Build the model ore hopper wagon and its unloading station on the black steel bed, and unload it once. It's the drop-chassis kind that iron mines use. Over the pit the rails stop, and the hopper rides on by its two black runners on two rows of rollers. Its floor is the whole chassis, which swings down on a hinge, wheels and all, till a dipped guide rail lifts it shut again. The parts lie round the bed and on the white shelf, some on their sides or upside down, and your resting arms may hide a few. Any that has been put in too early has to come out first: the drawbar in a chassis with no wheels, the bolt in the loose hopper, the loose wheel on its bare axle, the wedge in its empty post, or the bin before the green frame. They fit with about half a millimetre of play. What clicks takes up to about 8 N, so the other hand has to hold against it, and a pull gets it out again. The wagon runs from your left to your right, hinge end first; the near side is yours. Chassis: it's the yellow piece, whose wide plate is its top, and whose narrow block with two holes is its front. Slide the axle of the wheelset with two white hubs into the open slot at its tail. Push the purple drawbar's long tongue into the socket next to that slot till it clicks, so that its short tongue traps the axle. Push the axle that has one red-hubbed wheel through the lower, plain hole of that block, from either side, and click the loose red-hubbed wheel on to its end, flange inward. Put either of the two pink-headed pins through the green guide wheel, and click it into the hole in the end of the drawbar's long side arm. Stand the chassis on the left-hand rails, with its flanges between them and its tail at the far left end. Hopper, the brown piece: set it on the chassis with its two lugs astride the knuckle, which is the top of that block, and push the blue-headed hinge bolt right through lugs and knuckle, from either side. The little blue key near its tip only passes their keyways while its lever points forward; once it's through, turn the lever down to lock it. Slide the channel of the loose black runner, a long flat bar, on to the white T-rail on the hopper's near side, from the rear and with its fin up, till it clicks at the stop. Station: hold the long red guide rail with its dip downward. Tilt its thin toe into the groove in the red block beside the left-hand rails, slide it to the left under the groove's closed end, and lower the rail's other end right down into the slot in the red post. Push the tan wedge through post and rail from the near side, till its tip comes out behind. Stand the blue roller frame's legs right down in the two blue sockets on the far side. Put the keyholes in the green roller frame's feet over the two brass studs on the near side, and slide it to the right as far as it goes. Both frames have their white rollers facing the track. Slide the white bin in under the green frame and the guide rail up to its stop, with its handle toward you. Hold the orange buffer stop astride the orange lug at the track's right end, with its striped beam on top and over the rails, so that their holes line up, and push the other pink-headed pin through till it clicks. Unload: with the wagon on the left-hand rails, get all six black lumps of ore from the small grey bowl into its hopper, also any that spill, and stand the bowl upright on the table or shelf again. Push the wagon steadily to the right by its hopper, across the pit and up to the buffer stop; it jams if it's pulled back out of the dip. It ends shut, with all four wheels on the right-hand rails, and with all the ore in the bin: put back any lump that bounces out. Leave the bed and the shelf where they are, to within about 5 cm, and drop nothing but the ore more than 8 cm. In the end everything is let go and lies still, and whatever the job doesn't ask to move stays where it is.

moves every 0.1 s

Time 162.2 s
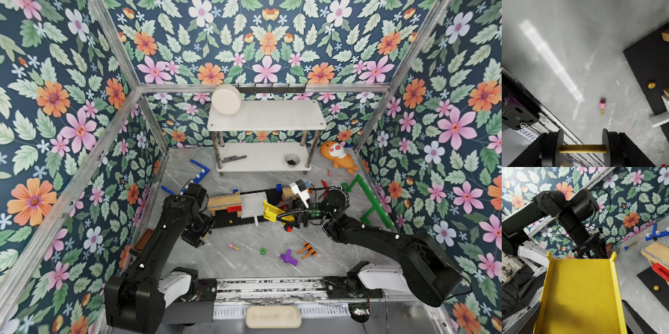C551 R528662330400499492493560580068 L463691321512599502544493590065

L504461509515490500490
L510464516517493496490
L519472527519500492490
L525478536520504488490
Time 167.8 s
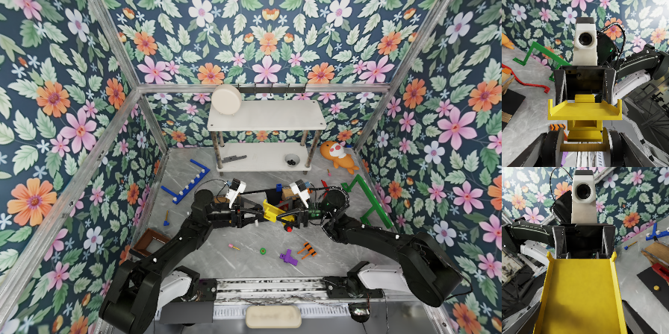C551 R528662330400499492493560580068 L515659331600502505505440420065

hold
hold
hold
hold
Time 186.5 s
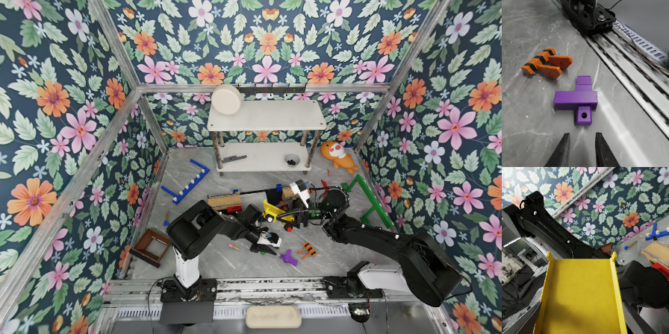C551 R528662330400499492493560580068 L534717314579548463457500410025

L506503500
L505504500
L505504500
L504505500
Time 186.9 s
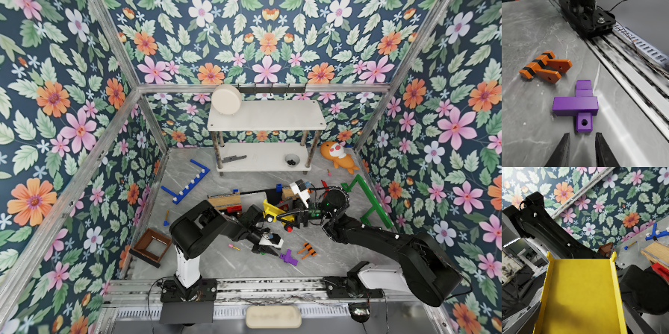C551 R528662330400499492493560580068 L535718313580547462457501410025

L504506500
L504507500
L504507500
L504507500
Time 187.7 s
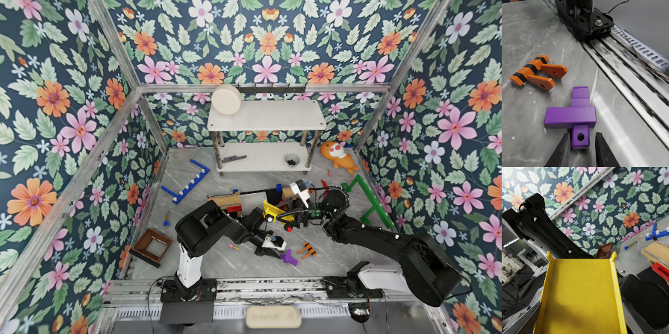C551 R528662330400499492493560580068 L538719311579546460455499411025

L504509502502497502500
L504509503502497502500
L505508503502496502500
L505508504502496502500
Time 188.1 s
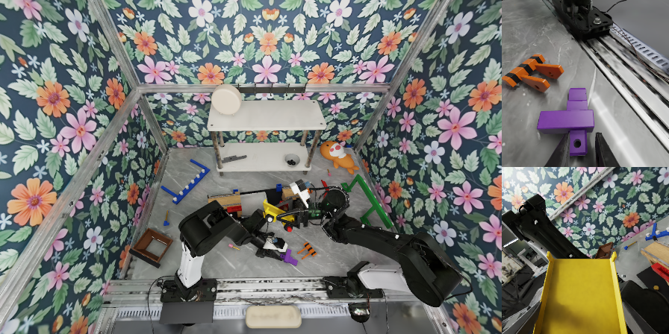C551 R528662330400499492493560580068 L540721309579546459455498411025

L504506505502496502500
L502506506502496502500
L501505506502496502500
L501505506503497502500
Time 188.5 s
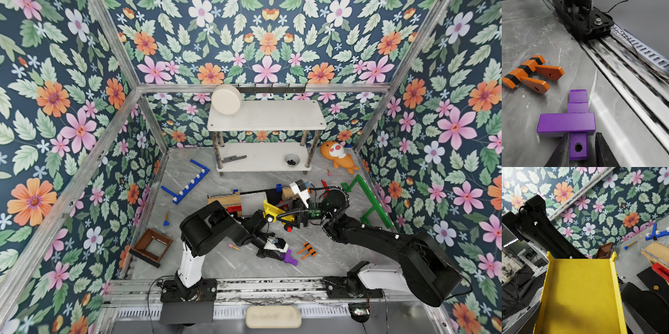C551 R528662330400499492493560580068 L540721309579545459455498411025

L500505506503497502500
L500505506503497502500
L500504505502497502500
L500503504
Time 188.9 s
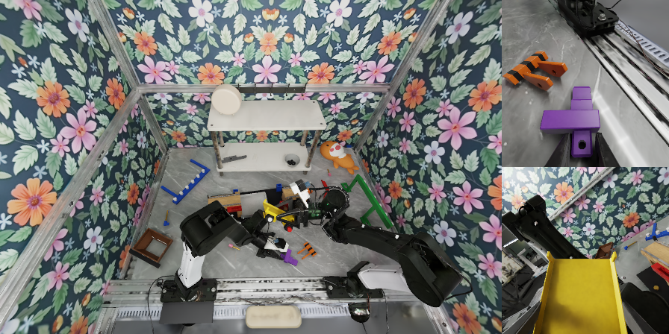C551 R528662330400499492493560580068 L540722310579547462457499410025

L500501502
hold
hold
hold
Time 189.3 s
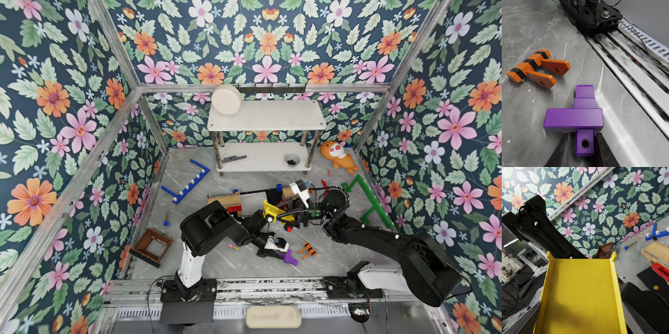C551 R528662330400499492493560580068 L540722311579548463458500409025

hold
L500500499500500500480
L500500499500500500480
L499500499500500500489
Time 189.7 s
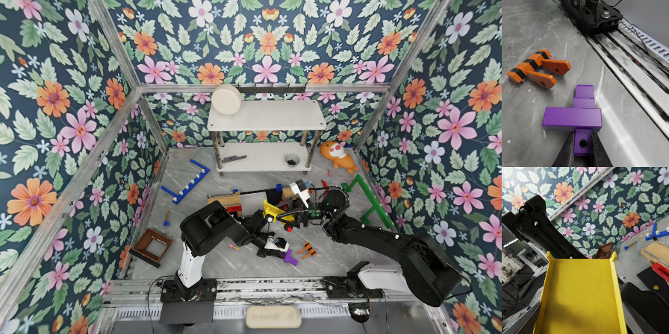C551 R528662330400499492493560580068 L541722311579548463458499409017

L499500499500501500489
L499500499500501500489
hold
R502501501495500499490 L499486500501500499490
R504503503490501499490 L498472501
R505504504487501499490 L495459505507502493490
R506505505485502499490 L493450510514503487490
R506507504485502498490 L491451511519504483490
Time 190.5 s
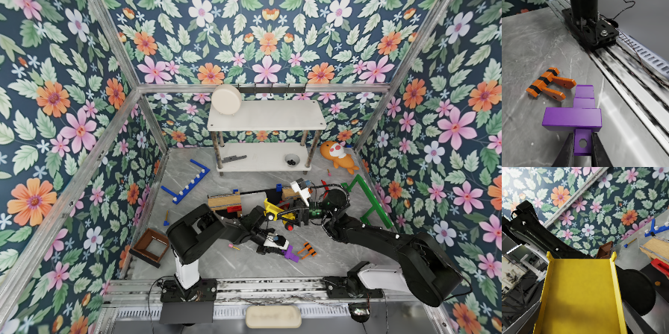C551 R529662331400499494495567574068 L540712312582546467458510410017

R506508504485502498490 L488455510520505482490
R507510503485502498490 L487457507520506482490
R508511503484502498490 L488455506522506481490
R508512502484501498490 L487455505523506481490
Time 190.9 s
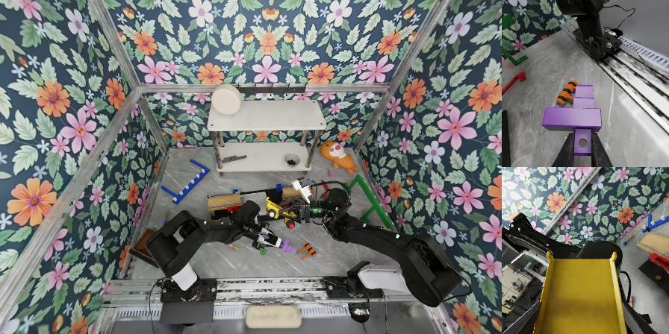C551 R530662334400499497497574567068 L535701316588540473459532414017

R508513502483501497490 L487455504524506480490
R507515501483501497490 L487455504525506480490
R507516501483501497490 L486456503526506481490
R507514500484501498490 L486457501527506482490
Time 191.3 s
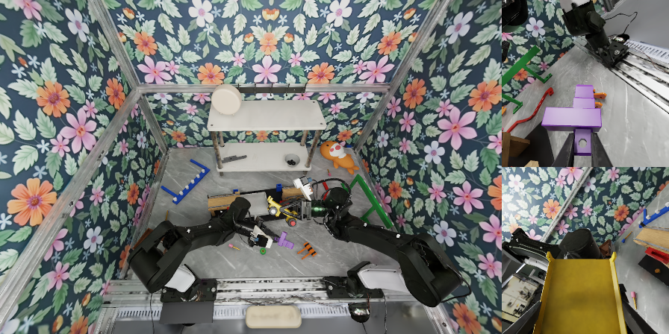C551 R532663336400500500500581558068 L531691318593531479464556425017

R508515500485501498490 L485458500528505482490
R506514498488501498490 L484461498528505483490
R504513497491500498490 L483463498528504484490
R503512495493499498490 L483464497528503485490
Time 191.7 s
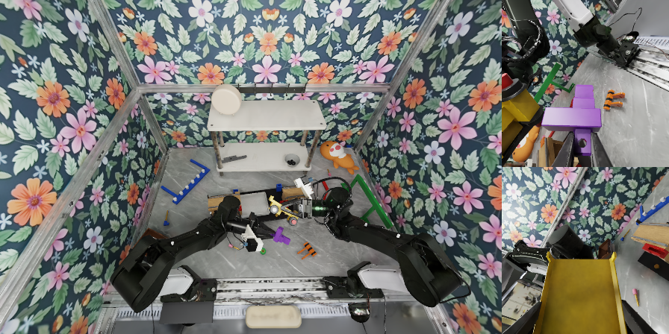C551 R533664337400500502501585553068 L526682318596523484472577443017

R503511495494499498490 L483466496528503486490
R503511495494499498490 L483468495527503487490
R503510495495499498490 L482470494527502487490
R502509496496499499490 L482473493527502488490
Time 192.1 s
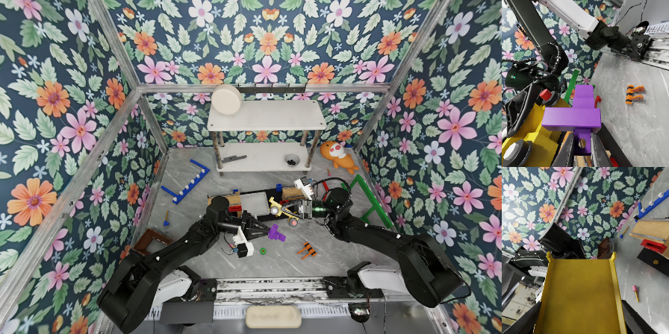C551 R533666336400502501502587550068 L521674318598515489482592464017

R501506497 L482474492528501489490
R501502498 L483474492528501489490
L483476491528501490490
L483479490528500491490
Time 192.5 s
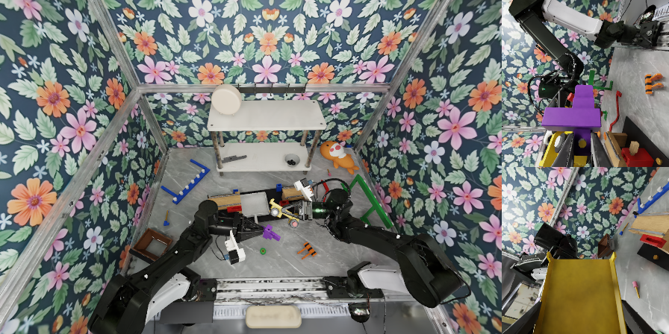C551 R534667335400502501502588548068 L516668316599508492491599489017

L484480490528500491490
L484482489528500492490
L484483490528499492490
L485483490529499493490
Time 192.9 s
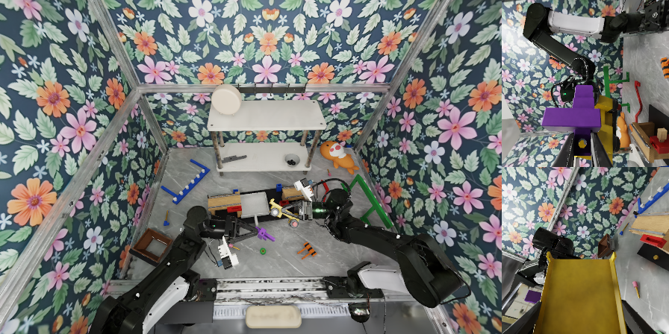C551 R534667335400502501502588548068 L511663313600502494499599515017

L485484490529499493490
L486483493529499493490
L487483497529498493490
L491478505527498493490
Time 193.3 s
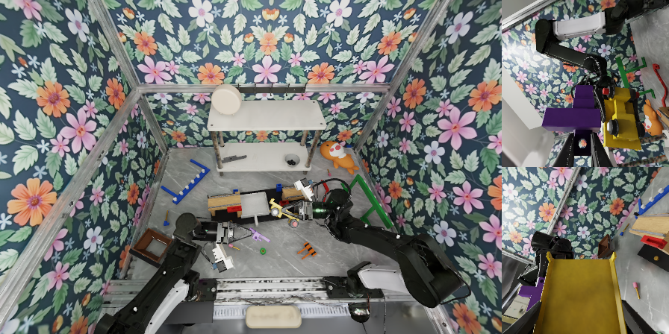C551 R534666335400502501502587549068 L507659311600497495505591541017

L494474513524499493490
L498479522516499495490
L500481527510498497490
L501480528508498497490
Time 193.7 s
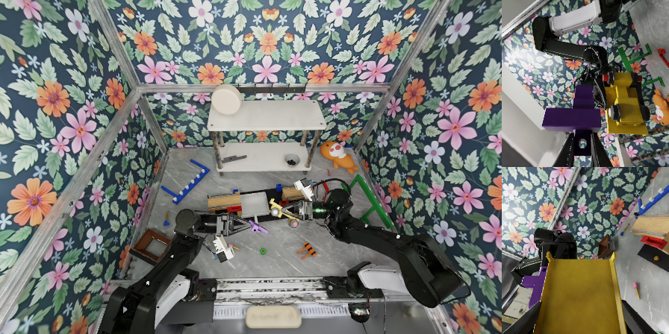C551 R534666335400502501502587549068 L507658319600496495506587550017

L501481530507498497490
L500485531506499498490
L499488533505499498490
L499490532506499498490
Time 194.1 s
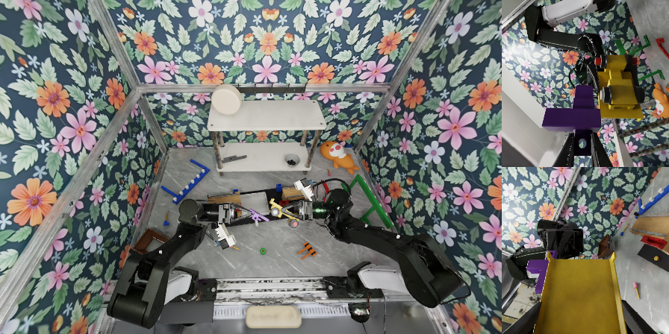C551 R534666335400502501502587549068 L507658329600496495506586551017

L499492532506499498490
L499496531504498499490
L498498530502497499490
L498500527500496499490
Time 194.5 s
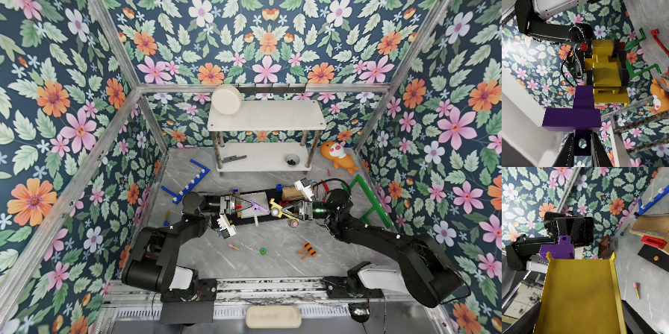C551 R534666335400502501502587549068 L507661338600496496506585552017

L499500525499496499490
L499498522499496499490
L499495518500496499490
L501496513500497499490
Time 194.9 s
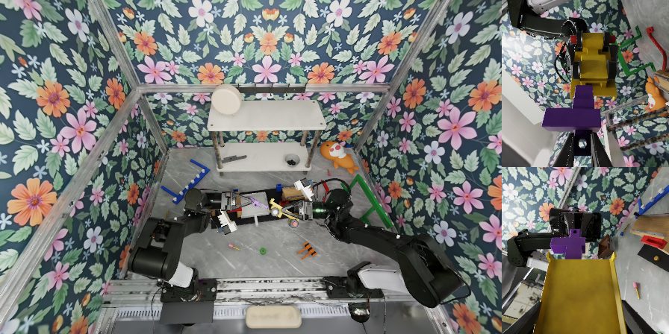C551 R534666335400502501502587549068 L507663341600496497505587550017

L503497511499497499490
L505499510498497499490
L506500510497497500490
L507500511496497500490
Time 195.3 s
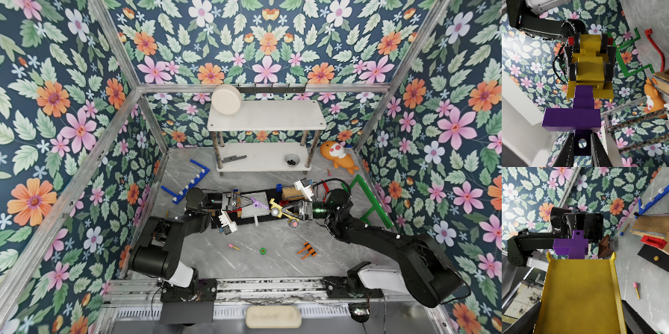C551 R534666335400502501502587549068 L508664342600497496505587548017

L507500511496497500490
L505497512498496499490
L503496512499496499490
L502495512499496499490
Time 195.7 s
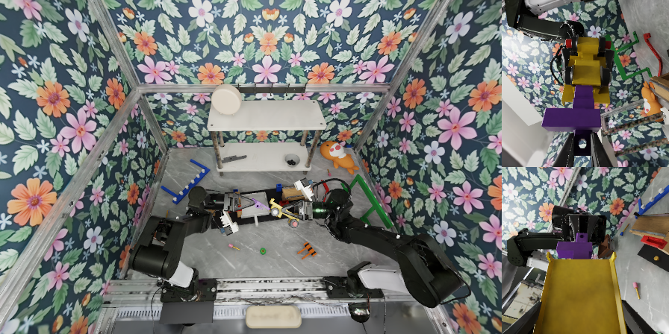C551 R534666335400502501502587549068 L509666342600497495504589546017

L501494512500496499490
L501493511500496498490
L501493511500496498490
L501494509500496499490
